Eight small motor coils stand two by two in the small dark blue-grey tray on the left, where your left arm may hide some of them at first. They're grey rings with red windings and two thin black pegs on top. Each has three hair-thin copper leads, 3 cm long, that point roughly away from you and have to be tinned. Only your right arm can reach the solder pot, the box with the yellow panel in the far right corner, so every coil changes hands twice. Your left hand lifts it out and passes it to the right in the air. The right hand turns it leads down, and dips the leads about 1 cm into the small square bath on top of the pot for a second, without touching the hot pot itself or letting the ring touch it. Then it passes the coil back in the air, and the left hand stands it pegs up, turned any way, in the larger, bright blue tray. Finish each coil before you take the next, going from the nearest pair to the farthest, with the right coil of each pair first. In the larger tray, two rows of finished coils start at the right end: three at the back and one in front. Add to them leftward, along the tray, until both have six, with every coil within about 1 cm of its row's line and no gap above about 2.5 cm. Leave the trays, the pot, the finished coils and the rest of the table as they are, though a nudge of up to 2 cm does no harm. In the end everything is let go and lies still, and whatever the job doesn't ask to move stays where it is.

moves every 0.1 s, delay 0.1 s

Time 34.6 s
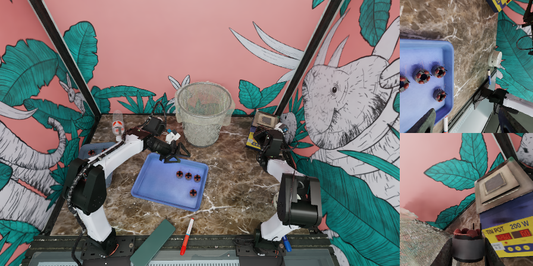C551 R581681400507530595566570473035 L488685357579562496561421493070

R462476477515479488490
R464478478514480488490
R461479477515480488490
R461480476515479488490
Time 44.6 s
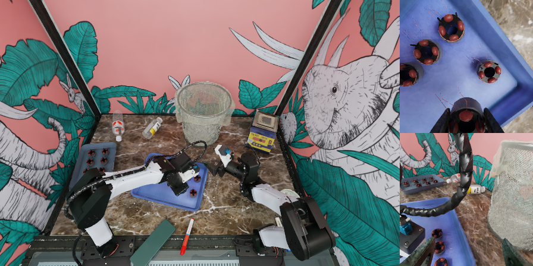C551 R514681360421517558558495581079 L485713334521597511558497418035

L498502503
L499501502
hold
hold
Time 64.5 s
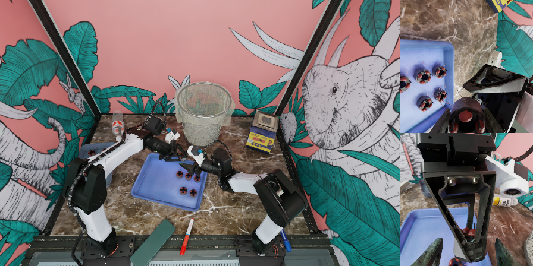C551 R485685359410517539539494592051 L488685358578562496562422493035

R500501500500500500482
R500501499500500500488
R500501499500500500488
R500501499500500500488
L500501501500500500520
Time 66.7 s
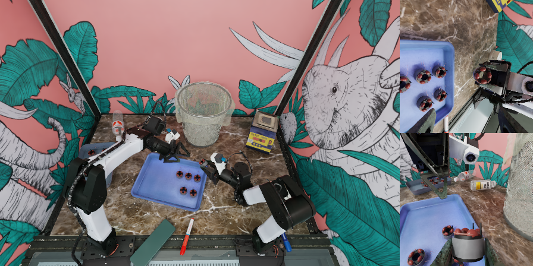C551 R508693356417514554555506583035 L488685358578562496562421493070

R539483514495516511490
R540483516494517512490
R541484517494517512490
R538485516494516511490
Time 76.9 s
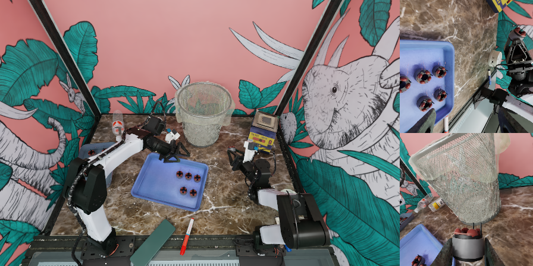C551 R540685371449511585581541543035 L488685357578562496562421493070

R461498480513482490490
R459501480512482490490
R458502480513481490490
R461500481512483491490
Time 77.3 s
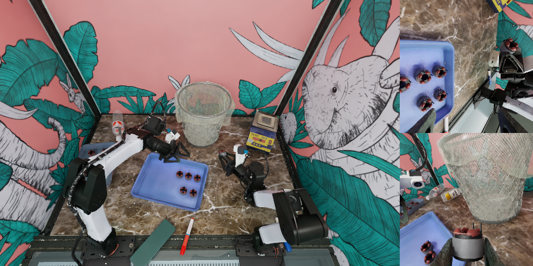C551 R528688365437510577576530558035 L488685357578562496562421493070

R460501481512482490490
R459500482513482490490
R461500485512483491490
R458498488512482491490
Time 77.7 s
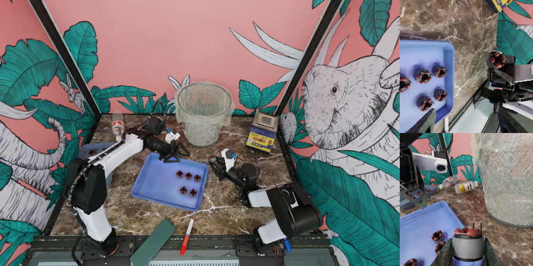C551 R518691361427512567568520570035 L488685357578562496562421493070

R456493491514481491490
R458491492513483492490
R457495492511482491490
R457498494509482491490
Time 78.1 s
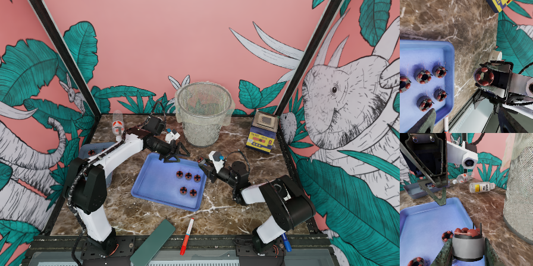C551 R505691357417513555556506583035 L488685357578562496562421493070

R459498496507483491490
R463492499505487493490
R468487501503491495490
R473485502501494497490
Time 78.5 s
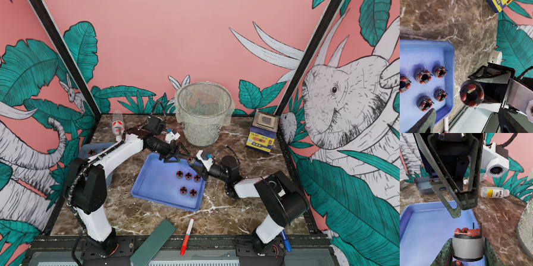C551 R493690357412516544544496590035 L488685357578562496562421493070

R477487503500497498490
R484491503
R487493503
R491495502
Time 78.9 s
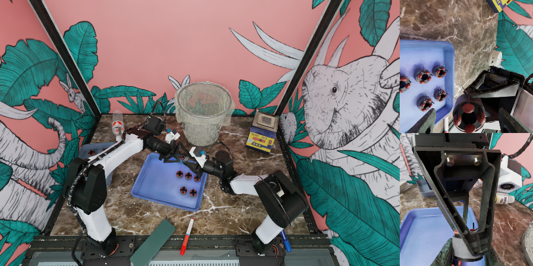C551 R487686358411517542542495591035 L488685357578562496562421493070

R493495501
R495496500
R495495500
R495494500
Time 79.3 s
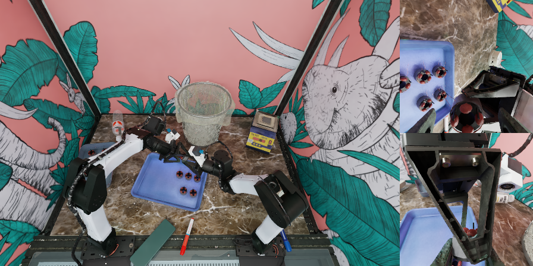C551 R486686359411518543543496590035 L488685357578562496562421493070

R494494500
R495495499
R496497498
R498499498
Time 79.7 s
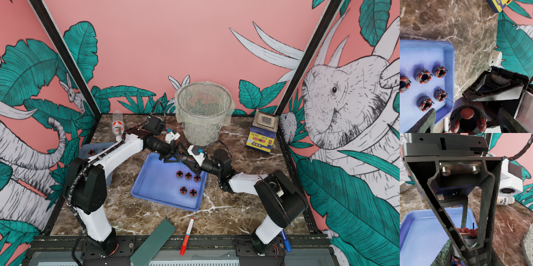C551 R485685359411518542542495591035 L488685357578562496562421493070

hold
hold
hold
L500500500500500500460
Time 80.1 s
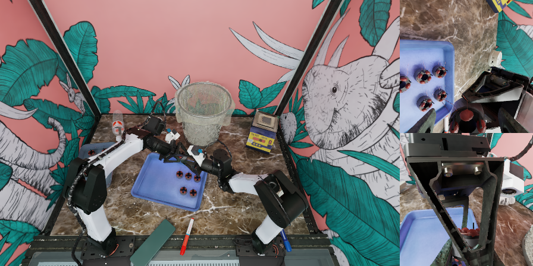C551 R485685359411518542542495591035 L488685357578562496562421493070

L500500500500500500460
L500500500500500500471
L500500500500500500487
L500500500500500500488
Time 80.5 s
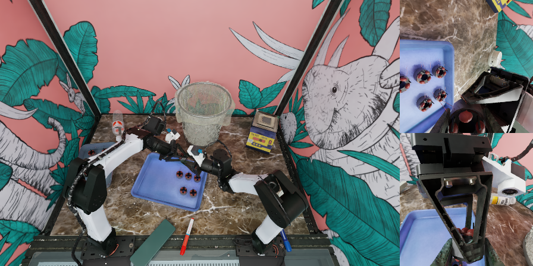C551 R485685359411518541541495591035 L488685357579562496561421493035

L500500500500500500488
R500499500500499500520
R500499500500499500520
R501500500500500500515
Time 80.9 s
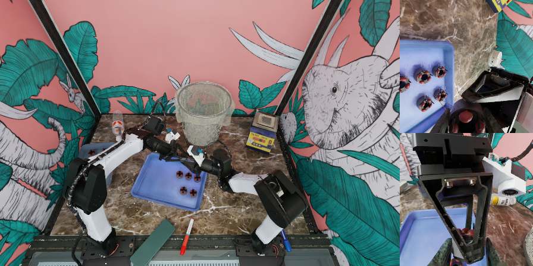C551 R485685359410517541541495591046 L488685357579562496561421493035

R502503500
R502504500
R502504500
R507508498499501500527 L497498501
R511511497499501500527 L495496502
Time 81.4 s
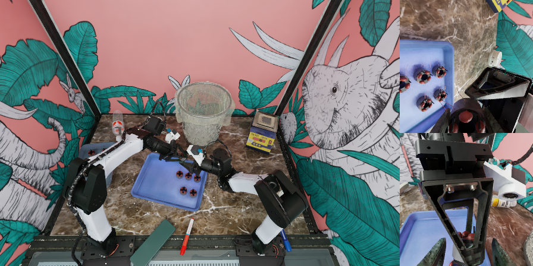C551 R484684359410517540540495591059 L488685357579562495561421493035

R516515494499501500514 L492493503
R518515493 L490490505
R528509495501504500500 L488492499505504504490
R538501497502507501500 L488495492510509507490
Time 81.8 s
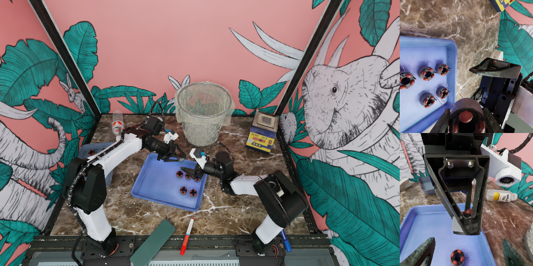C551 R489689357411519541541496591080 L486685357578563495563422494035

R534495498503506501500 L490498489510510508490
R535483501504507502500 L490502485512511510490
R535480503503508502500 L490504483514513511490
R532485501502507501500 L493503484514512510490
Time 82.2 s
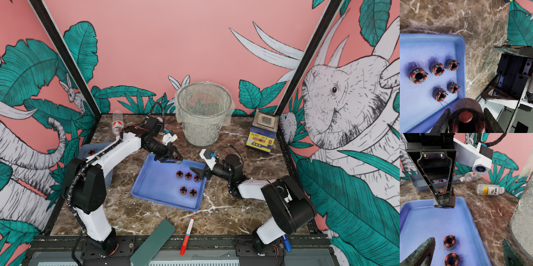C551 R500688358414518549548495587080 L482687355572569493568428483035

R534488502499508500500 L492510481513513511490
R534491502497508499500 L491515481513513513490
R530494501496506499500 L492514484511511512490
R519500499496504499500 L492516483513513513490
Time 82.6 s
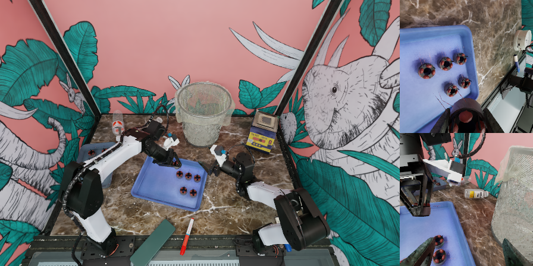C551 R509681360418514556556493583080 L481690350564576493571437469035

R507509496495501498500 L491518483515514514490
R502511495495500498500 L490523482517516516490
R502509495496499499500 L491524485519517517490
R501506495497499499500 L491524490520517517490
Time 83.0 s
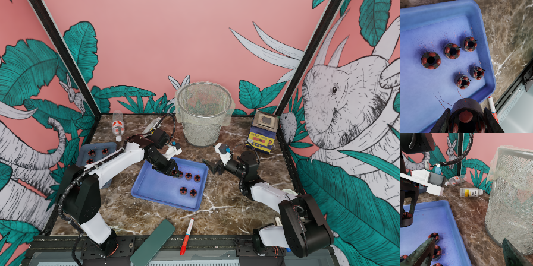C551 R514680362421515559559494580080 L478698342550586493573453450035

R501505496 L492525493521516517490
R501504496 L492526496521516516490
R502503498 L493527499521516516490
R501503498 L494527503521516516490
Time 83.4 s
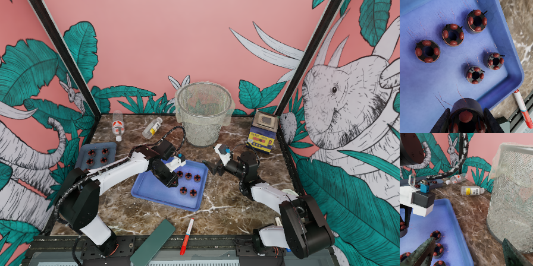C551 R514680361420517558558495581080 L476708336534594498568474432035

L496526507521516516490
L497517509517511511490
L498516511512506507490
L498518511508502504490
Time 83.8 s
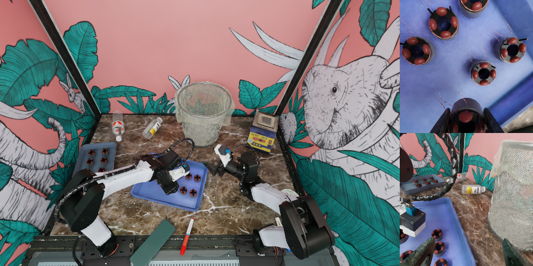C551 R514681360420517558558495581080 L475715335522597508559493419035

L499519508505501503490
L500519506503501503490
L500517505503501502490
L501512505503500502490
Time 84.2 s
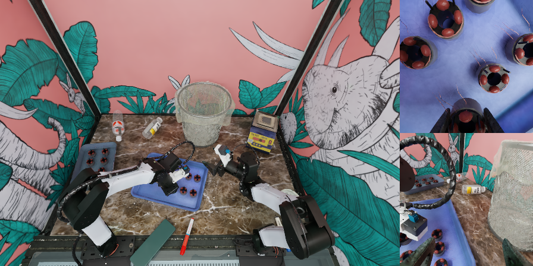C551 R514681360420517558558495581080 L474719336521597511558497418035

L500512504503500502490
L501512504
L500513503
L500514502
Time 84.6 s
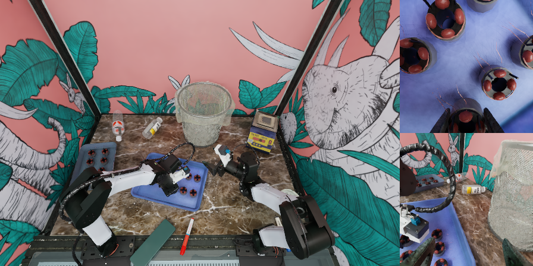C551 R514681360420517558558495581080 L474722337521597512558498418035

L500510502
L500508502
L500505502
L499505502
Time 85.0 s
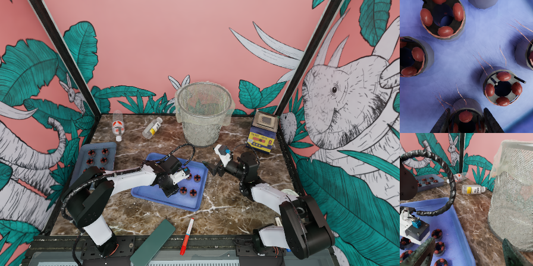C551 R514681360420517558558495581080 L475724337521597512558498418035

L499506501
L499506501
L499505501
L498503501
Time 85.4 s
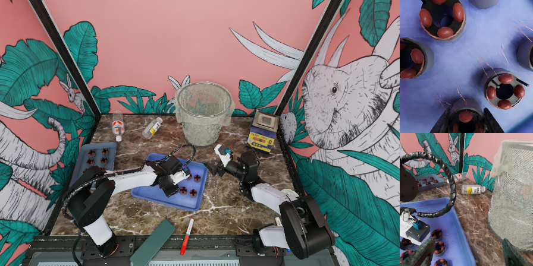C551 R514681360420517558558495581080 L475724337520597513557499418035

hold
hold
hold
hold
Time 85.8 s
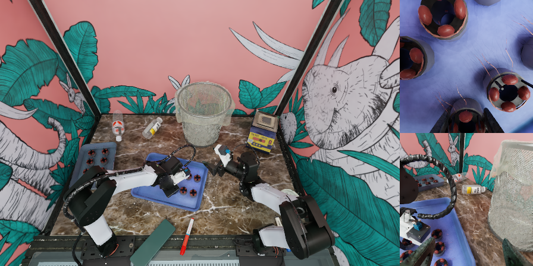C551 R514681360420517558558495581080 L474725337519597514558500418035

hold
L500500499499500500514
L500500499499500500512
L500500499499500500509
hold
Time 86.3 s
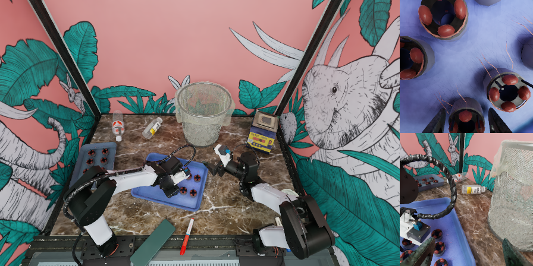C551 R514681360420517558558495581080 L474725337519597514558500418047

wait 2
L500485500
L500470499
L501460500
L489459505501498498507
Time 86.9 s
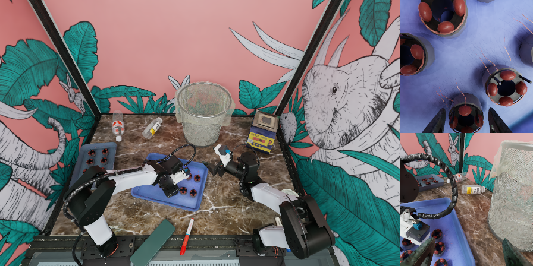C551 R514681360420517558558495581080 L474724337517598512558500418047

L474464507501496498507
L463473507500495499505
L457480508499493500500
L456486506499492500500
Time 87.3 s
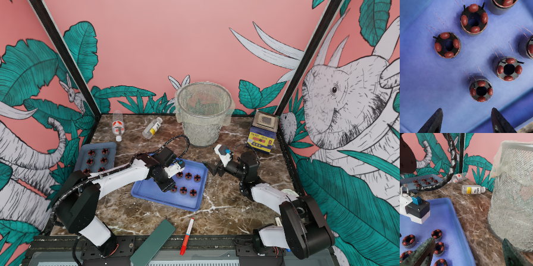C551 R514681360420517558558495581080 L467713341518597515562501421054

L455490504499492500500
L455493503499491500500
L456493505499491499500
L457493505499491499500
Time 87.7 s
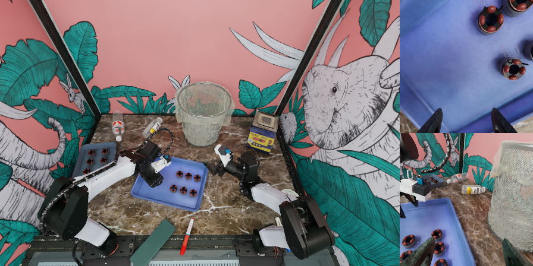C551 R514681360420517558558495581080 L455710343516597517570501428054

L457494506499492499500
L458495505500492499500
L459495505500492499500
R490503499500499500500 L459495505500492499500
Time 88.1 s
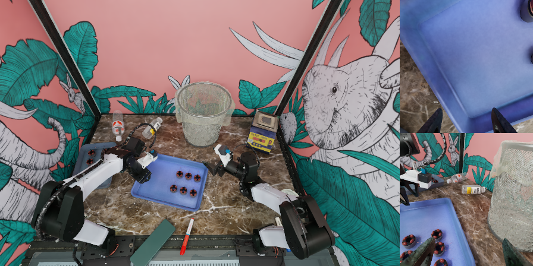C551 R514681360420517558558495581080 L438709347513597518579500439054

R481507497500496500500 L459495506500492498500
R473510497500495500500 L459495506500492498500
R470515498499495500500 L460495508501492498500
R470514499499496500500 L461495509501493499500
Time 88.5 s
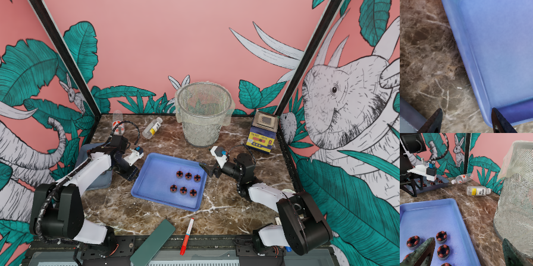C551 R508683358417517554554495584080 L424709349511598519586500450054

R471510501500496500500 L461495512501493499500
R470505503501496501500 L460496514501492498500
R469500505502496501500 L460497514501492498500
R467497506502496502500 L460497513502492498500
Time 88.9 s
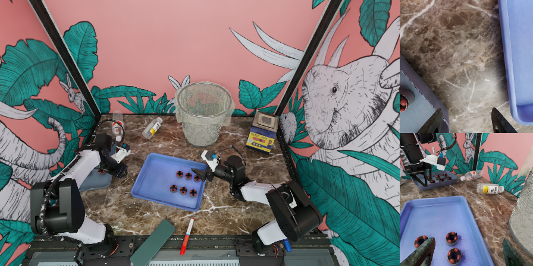C551 R500688356414519548548496588080 L411709352509598520591500459054

R468492508502496502500 L461497514502492499500
R469490511501496502500 L461498515502492499500
R471488512500497501500 L463498516502492499500
R478492510 L473497513503494499500
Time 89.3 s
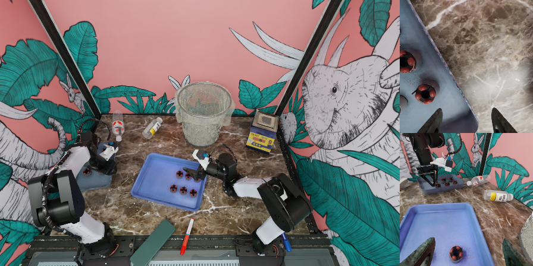C551 R489686357411516542542493591080 L396711355507598520596499471054

R486500506497499499500 L478499511503496499500
R494508504496500498500 L482500510503498499500
R496511504495501498500 L482501511503498499500
R496509504496501498500 L483501511503499499500
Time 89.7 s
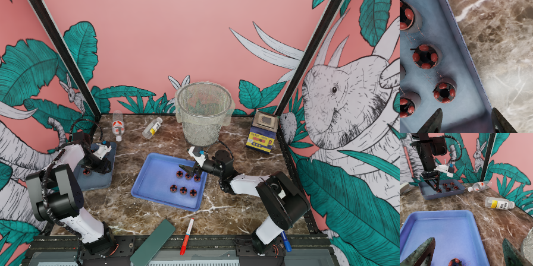C551 R486683357410514541540492591080 L389713356506598519597499477054

R496509504496501499500 L486499511504499499500
R496508504496501499500 L488498510504499499500
R496506503496501499500 L490497510504499500500
R498502502 L490497509504500500500
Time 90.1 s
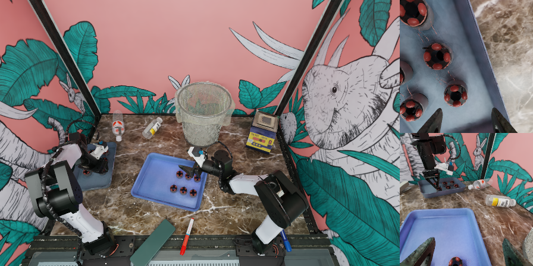C551 R485685358410516541540494591080 L385714357506598520598498479054

R499499502 L490497510503500500500
L489497509503499499500
L492496508503499499500
L495496506503500499500
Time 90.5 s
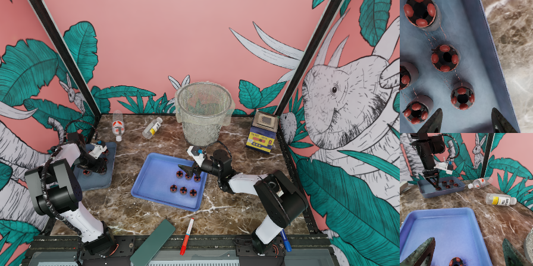C551 R485685358410517541541495591080 L383715358506598520598499479054

L497495506503500499500
L498495506503500499500
L498495506503500499500
L498495506503500500500
L498495505
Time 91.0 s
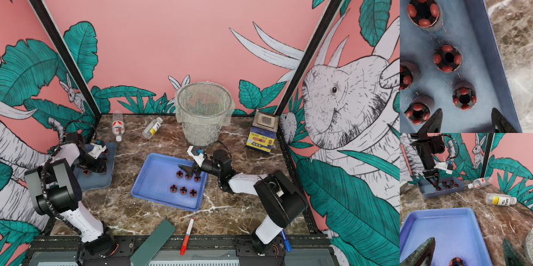C551 R485685358410517541541495591080 L382715359506598521598498479054

L498497504
L499498502
hold
hold
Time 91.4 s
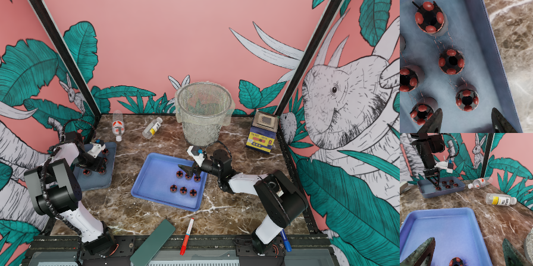C551 R485685358410517541541495591080 L382714360506597522598499480054

hold
L500509499
L500516498
L501521497
L502525493498499499500
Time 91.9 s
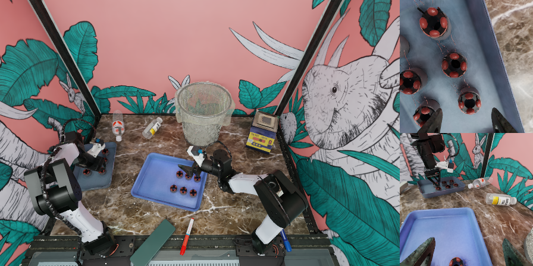C551 R485685358410517541541495591080 L381715361505597524598500479054

L503523493
L502518495
L502516495
L502515495
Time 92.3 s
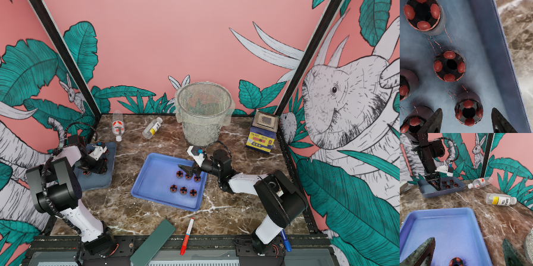C551 R485685358410517541541495591080 L381720361505597524598500479054

L502517494
L503518493
L503517493
L503513493
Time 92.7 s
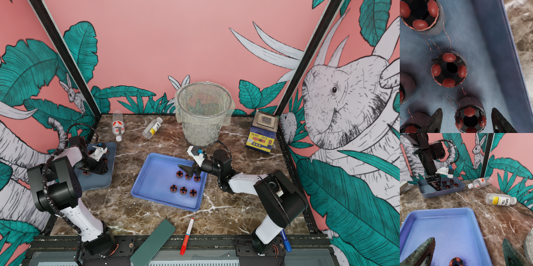C551 R485685358410517541541495591080 L381722361505597524598500479054

L503510494
L503508493
L503508493498499498500
L503508492497499498500
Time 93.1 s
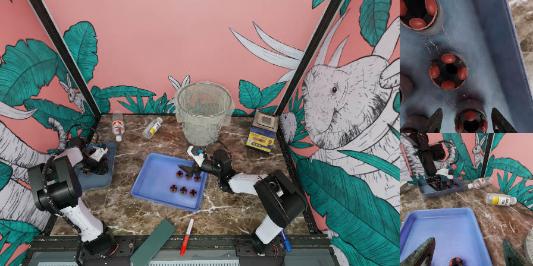C551 R485685358410517541541495591080 L381723361505597525598500479054

L503509492497499498500
L503508493497499499500
L503505495
L501502498
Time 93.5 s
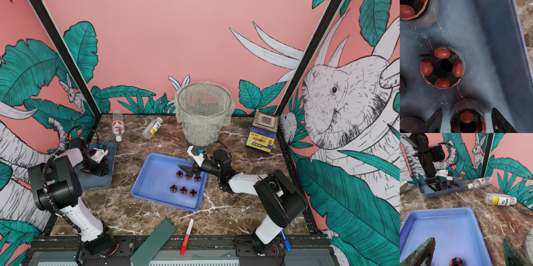C551 R485685358410517541541495591080 L382725360506597523598499480054

hold
hold
L500500500500500500468
L500500500500500500468
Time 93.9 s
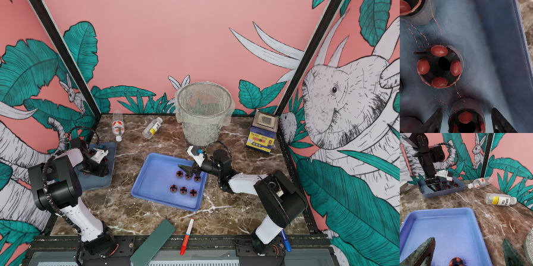C551 R485685358410517541541495591080 L382725359506597523598499480047

L500500500500500500483
L501500499500500500488
L501500499500500500488
L501500499500500500488
L500481499
L500462499
L516445500498500494490
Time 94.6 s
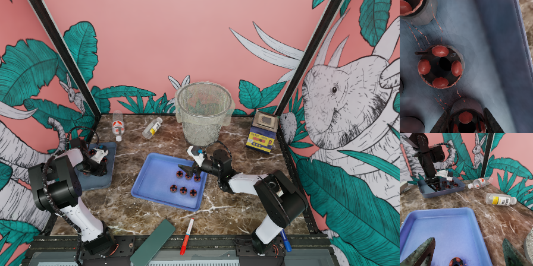C551 R485685358410517541541495591080 L382725359507597522598498480035

L530430505498500489490
L549430505497501484490
L567440499494501480490
L568454492492501480490
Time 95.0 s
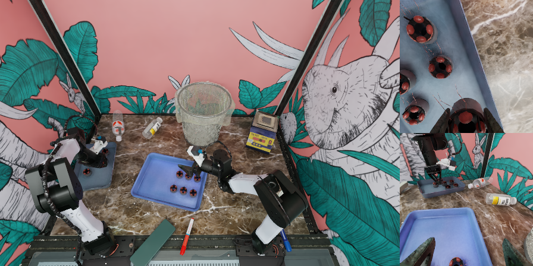C551 R485685358410517541541495591080 L389709362515597520597490480035

L561462490492500481490
L552464492494498484490
L538469496497498487490
L539469497498499488490
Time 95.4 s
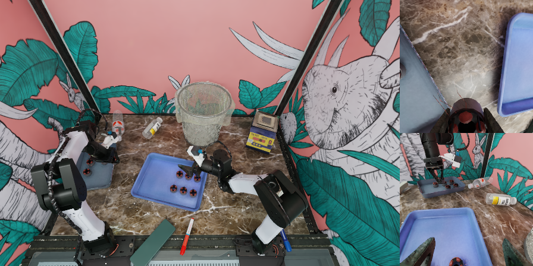C551 R485685358410517541541495591080 L406701361530595511594472481035

L541468499498499487490
L547466500498500486490
L540470500499500488490
L540473499498499487490
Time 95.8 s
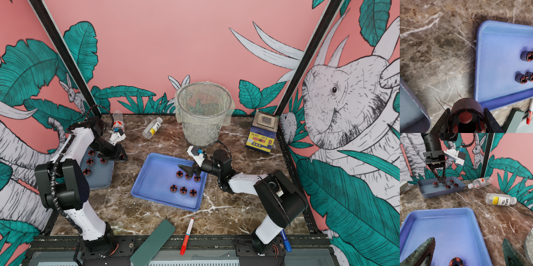C551 R485685358410517541541495591080 L418695361539592508591463482035

L542474498497499487490
L548471499497499486490
L540473500498500487490
L540475500497499487490
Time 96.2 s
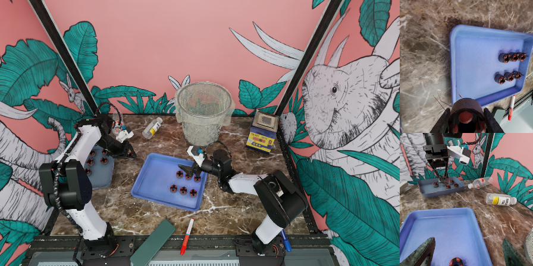C551 R485685358410517541541495591080 L429691361548588505587454483035

L542476500496499486490
L548476500495500485490
L542478499496501486490
L542478499496500486490
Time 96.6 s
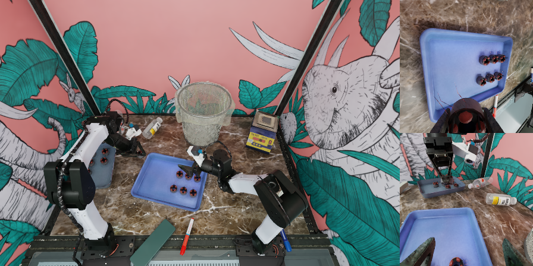C551 R485685358410517541541495591080 L441687361556583502582445485035

L543478499496499486490
L549476500496500484490
L542478502498500486490
L542479503498499485490
